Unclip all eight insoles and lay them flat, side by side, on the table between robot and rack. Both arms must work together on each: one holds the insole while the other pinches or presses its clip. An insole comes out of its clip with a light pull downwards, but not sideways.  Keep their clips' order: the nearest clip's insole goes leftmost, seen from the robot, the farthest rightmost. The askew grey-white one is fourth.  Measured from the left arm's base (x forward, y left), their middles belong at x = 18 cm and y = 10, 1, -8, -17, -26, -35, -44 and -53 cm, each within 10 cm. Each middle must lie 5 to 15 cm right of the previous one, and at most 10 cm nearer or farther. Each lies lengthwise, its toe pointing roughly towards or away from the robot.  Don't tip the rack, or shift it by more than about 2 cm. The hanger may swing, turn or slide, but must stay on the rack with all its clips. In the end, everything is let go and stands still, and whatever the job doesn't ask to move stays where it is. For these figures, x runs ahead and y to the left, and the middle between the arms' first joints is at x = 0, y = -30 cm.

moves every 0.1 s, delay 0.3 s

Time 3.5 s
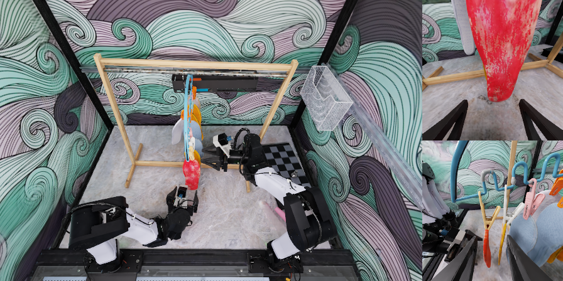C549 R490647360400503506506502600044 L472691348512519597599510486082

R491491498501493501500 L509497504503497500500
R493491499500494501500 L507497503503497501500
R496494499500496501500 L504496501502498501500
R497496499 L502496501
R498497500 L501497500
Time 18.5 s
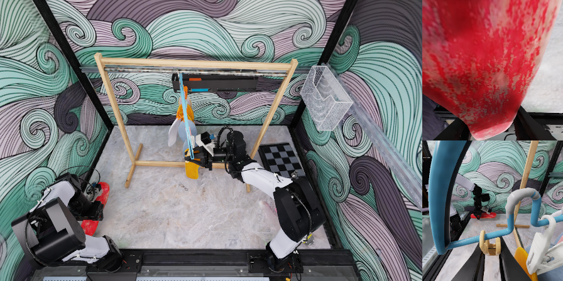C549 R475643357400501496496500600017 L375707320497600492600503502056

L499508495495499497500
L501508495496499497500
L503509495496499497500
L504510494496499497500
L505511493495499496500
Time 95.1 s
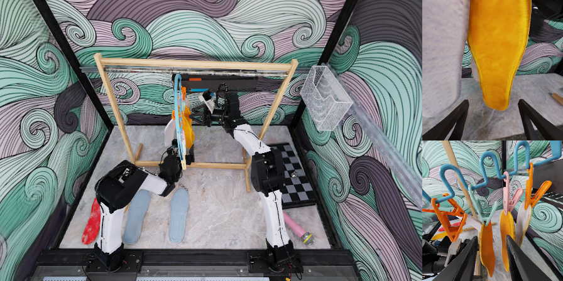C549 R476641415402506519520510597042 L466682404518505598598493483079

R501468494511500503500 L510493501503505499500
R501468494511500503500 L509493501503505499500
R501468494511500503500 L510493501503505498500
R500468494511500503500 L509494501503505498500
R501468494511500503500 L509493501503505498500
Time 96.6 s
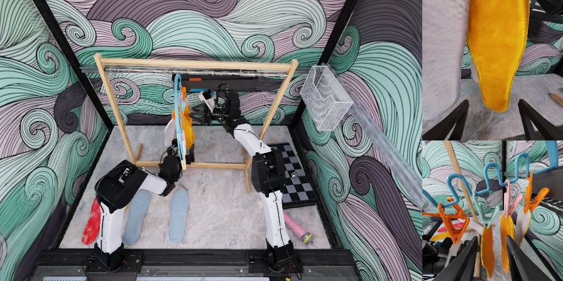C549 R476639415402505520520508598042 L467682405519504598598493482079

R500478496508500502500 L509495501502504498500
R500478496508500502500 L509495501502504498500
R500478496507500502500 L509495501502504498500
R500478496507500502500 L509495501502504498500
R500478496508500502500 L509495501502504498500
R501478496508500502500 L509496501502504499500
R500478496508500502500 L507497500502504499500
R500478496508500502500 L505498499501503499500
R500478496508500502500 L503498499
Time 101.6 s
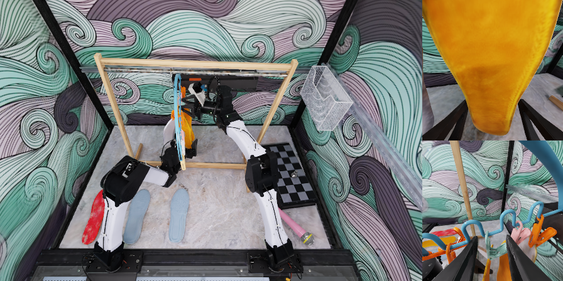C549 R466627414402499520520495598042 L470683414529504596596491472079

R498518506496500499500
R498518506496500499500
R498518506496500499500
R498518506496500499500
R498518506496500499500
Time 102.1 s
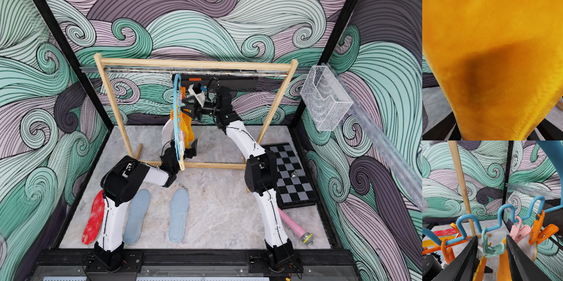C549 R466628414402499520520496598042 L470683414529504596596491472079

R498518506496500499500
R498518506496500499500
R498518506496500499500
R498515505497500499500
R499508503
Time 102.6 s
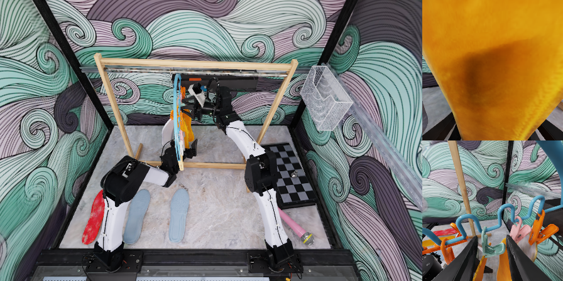C549 R466629414402499520520496598042 L470683414529504596596491472079

hold
hold
hold
hold
hold
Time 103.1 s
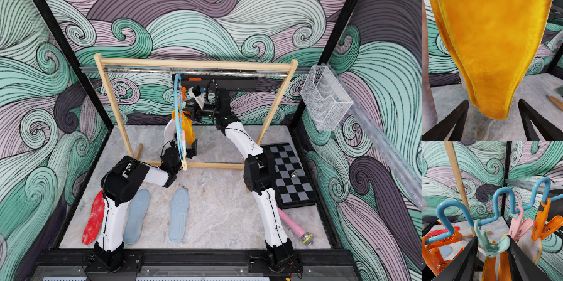C549 R465633416402501520520498598042 L470683414529504596596491472079

hold
hold
hold
hold
hold
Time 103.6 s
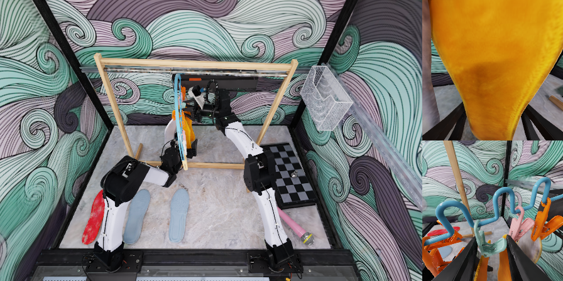C549 R465633416402501520520498598042 L470683414529504596596491472079

hold
hold
hold
hold
hold
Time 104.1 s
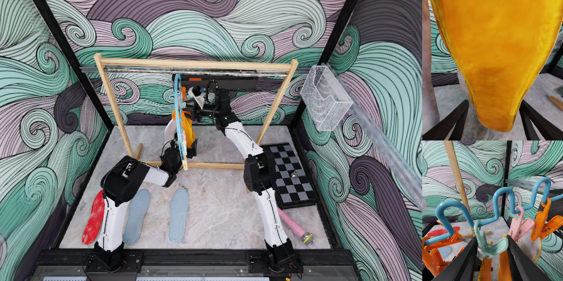C549 R465633416402501520520498598042 L470683414529504596596491472079

hold
hold
hold
hold
hold
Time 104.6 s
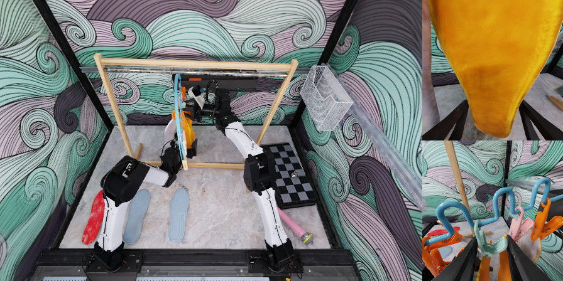C549 R465633416402501520520498598042 L470683414529504596596491472079

hold
hold
hold
hold
hold
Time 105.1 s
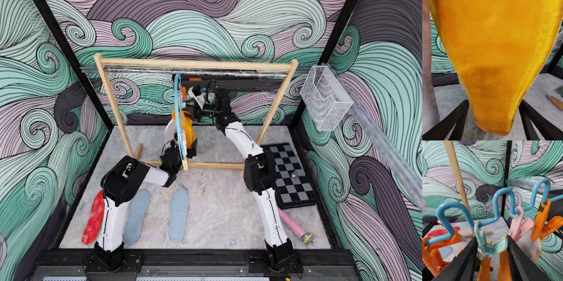C549 R465633416402501520520498598042 L470683414529504596596491472079

L500499500500500500495
L500500500500500500495
L500500500500500500494
L500499500500500500494
L500499500500500500494
L500499500500500500494
L500499500500500500494
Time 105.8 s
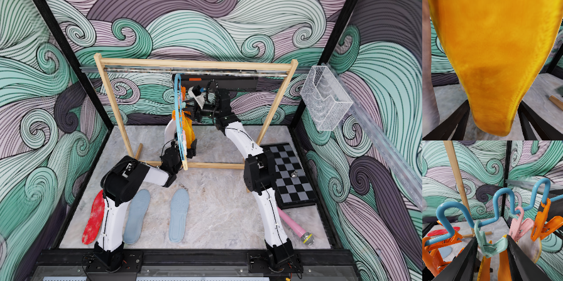C549 R465633416402501520520498598042 L470683414529504596596491472072

L500499500500500500494
L500499500500500500494
L500499500500500500494
L500499500500500500494
L500498500501500500494
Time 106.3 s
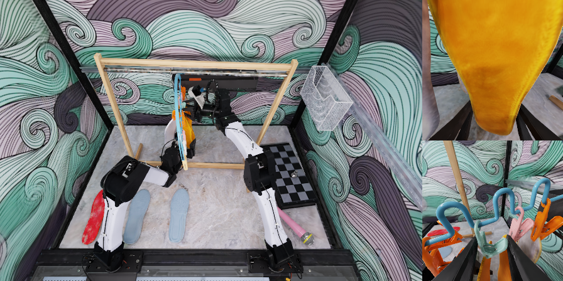C549 R465633416402501520520498598042 L470683414529504596596491472062

L500498500501500500494
L500498500501500500495
L500498500501500500507
hold
hold
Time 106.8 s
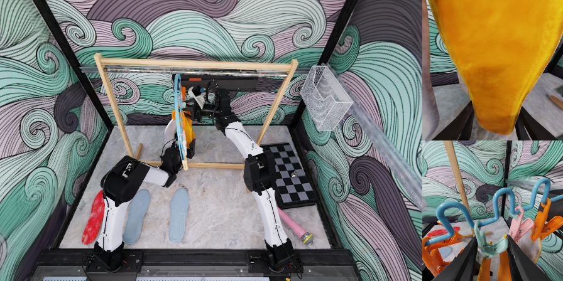C549 R465633416402501520520498598042 L470683414529505596596491472057

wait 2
R500500500500500500495
R500500500500500500495
R500500501500500500494
R501500501500500500494
R500501500500500500494
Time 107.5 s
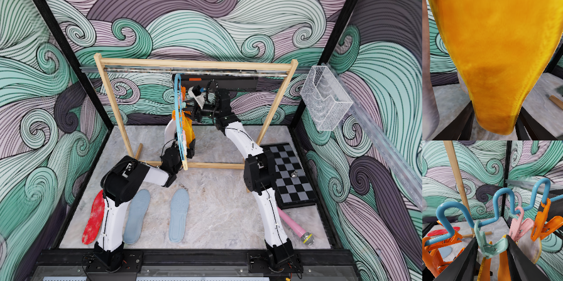C549 R465633416402501520520498598039 L470683414529505596596491472057

R500502498500500500494
R500502497500500500494
R500503497499500500494
R500503496499500499494
R500504495499500499494
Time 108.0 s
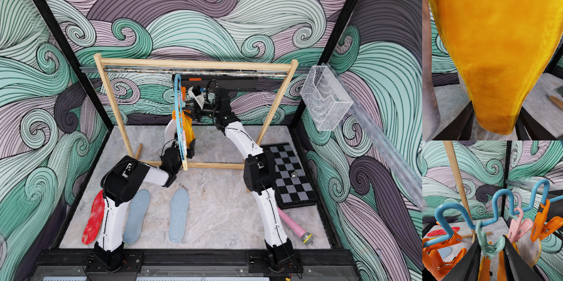C549 R465633416402501520520498598029 L470683414529504596596491472057

R500504495499501499494
R500504494498501499494
R501504495498501499495 L501503499
R501504496498501498500 L501506500
R501504496497501498500 L502512497
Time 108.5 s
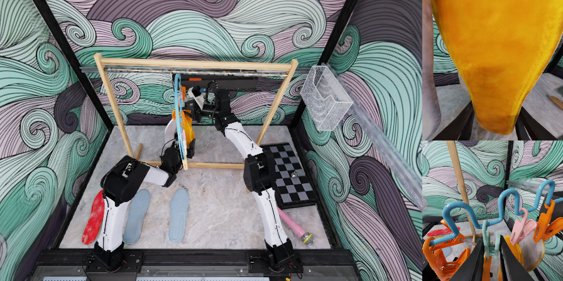C549 R465633415402500519519497598020 L470683414529504596596492472057

R501504496497501498500 L503518495498500500500
R501504496497501498500 L501512480495500501500
R501504496497501498500 L497504467493499501500
R501504496497501498500 L497497463493499501500
R501504496497501498500 L497482461493498500500
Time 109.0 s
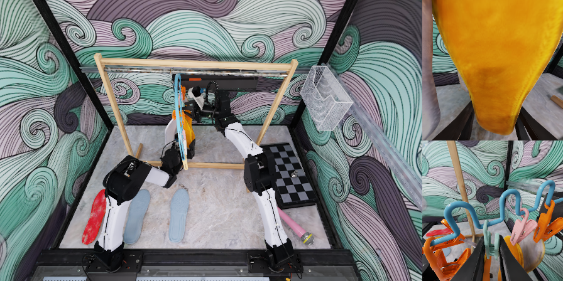C549 R465633415402499520520496598018 L470685414529503596596492472057

R501504496497501498500 L494477461492497499500
R500504497497500498500 L492486459489497500500
R499504498 L492497456485496502500
R499503499 L491506454482495503500
R500503499 L490509452480495504500
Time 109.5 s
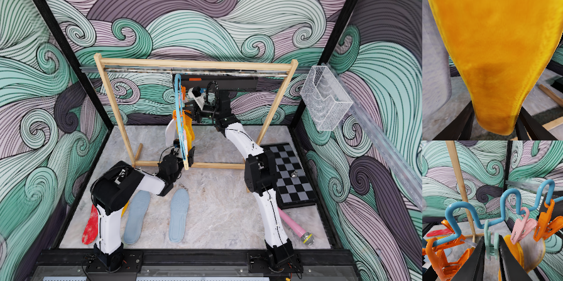C549 R465633415402500520520497598018 L470682400530511595595492471057

R500503500 L489511451480495504500
R500503500 L487515451479494504500
R501503500 L486518454480493504500
R501503500 L485526454478493506500
R501503500 L482536453475493508500
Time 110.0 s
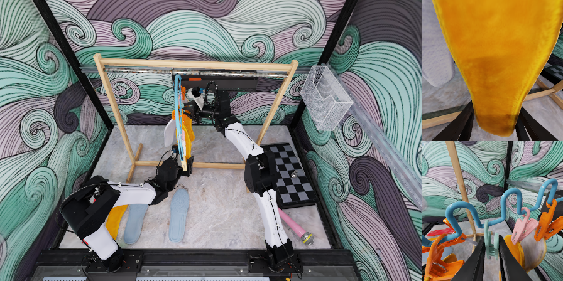C549 R465633414402501520520498598018 L471680383529529591596489473057

R501503500 L480537459477493508500
R501503500 L481538458476493509500
R501503501 L483536457475492509500
R501503500 L486527466480493507500
R500503500 L491519467480493506500
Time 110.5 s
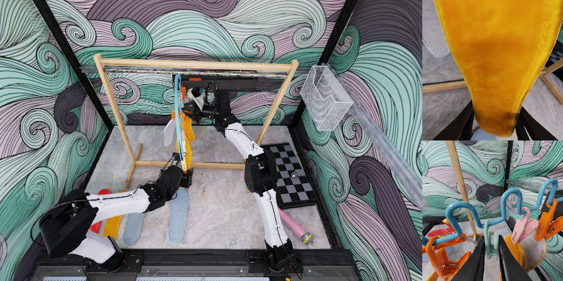C549 R465633414402501520520498598018 L470685369525549583597487478057

R500503500 L495516466479493506500
R500503500 L501514460475493507500
R500503501 L506517455472493509500
R500503500 L505521451469493511500
R500503500 L502522447468493512500
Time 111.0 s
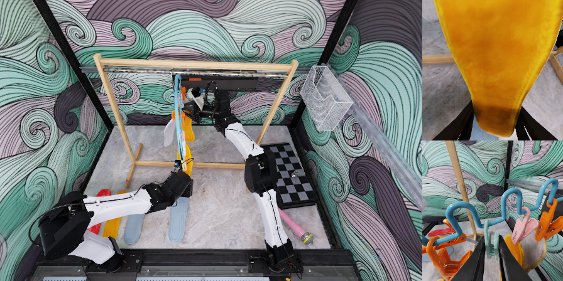C549 R465633414402501520520498598018 L472692357520569570598488485057

R500502501 L499522444469493513500
R500503501 L498520443470493513500
R500503501 L492518453476493512500
R500503500 L490519454477493512500
R500502501 L490520453477493512500
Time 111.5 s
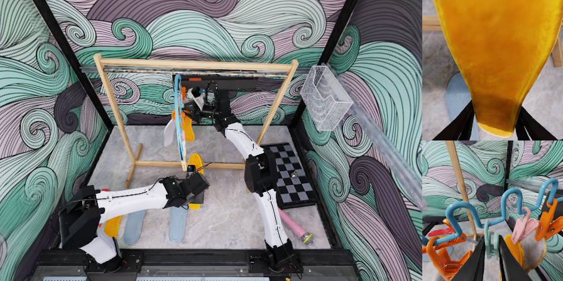C549 R465633414402501520520498598018 L483695343515588546599488491057

R500503501 L492518458480494511500
R500503500 L492520457480495511500
R500502500 L489520459481495511500
R500503501 L488519462481495511500
R499502500 L486513471486496510500
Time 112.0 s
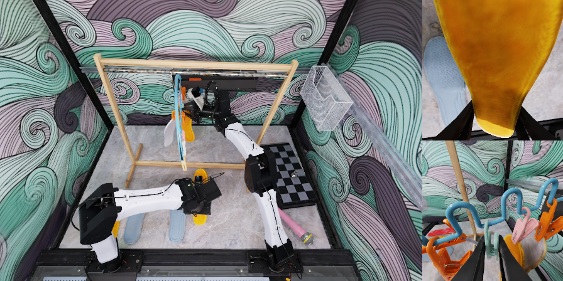C549 R465633414402501520520498598018 L488701329509597523600492497057

R500503501 L484513478488496509500
R500503501 L483513483490497509500
R500503501 L483515485491497509500
R499503500 L483515486491497509500
R500503501 L483512487493498508500
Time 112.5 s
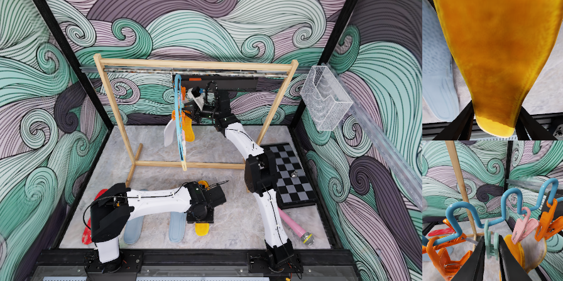C549 R465633414402501520520498598018 L490707321506600507600494500057

R500502501 L483511489494498508500
R500503501 L482511490494498508500
R500502501 L481513491494497509500
R500502501 L480514491494497510500
R500502501 L479511492495498510500
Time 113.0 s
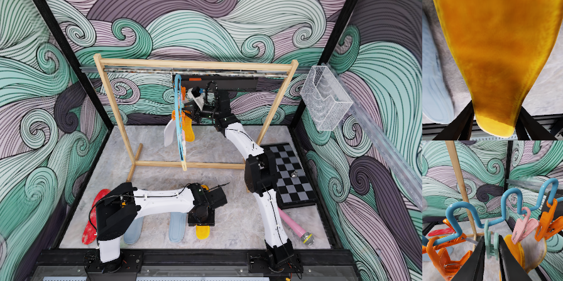C549 R465633414402501520520498598018 L491711318505600501600495500057

R500502501 L479508493496498509500
R500502501 L480504493497498508500
R500502501 L480504493497498508500
L479504493497498509500
L478504493497498509500
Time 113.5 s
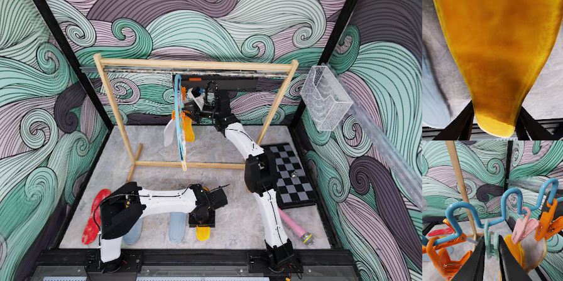C549 R465633414402501520520498598018 L491714318504600498600496501057

L478504493497498509500
L478504493497498509500
L478504493497498509500
R499502501 L478504493497498509500
R499502501 L478504493497498509500
R499502501 L481503494497498508500
